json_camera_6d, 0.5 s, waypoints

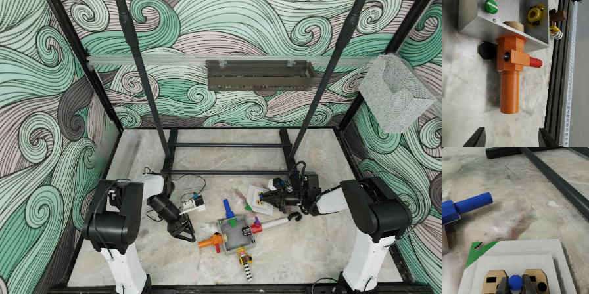R 171 201 876, -90 6 43, 26 -72 65, 9. L -102 306 764, 64 74 21, 21 9 -97, 45. Camera 844, 1 -63 -78
{"right": {"position": [0.171, 0.201, 0.876], "rotation": [-0.342, -0.693, -0.634, 0.259, -0.719, 0.645], "gripper": 0.009}, "left": {"position": [-0.102, 0.306, 0.764], "rotation": [0.741, -0.663, 0.102, 0.213, 0.089, -0.973], "gripper": 0.045}}

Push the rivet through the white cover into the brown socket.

{"right": {"position": [0.172, 0.201, 0.875], "rotation": [-0.343, -0.693, -0.634, 0.262, -0.719, 0.644], "gripper": 0.024}, "left": {"position": [-0.102, 0.307, 0.764], "rotation": [0.741, -0.663, 0.102, 0.213, 0.089, -0.973], "gripper": 0.045}}
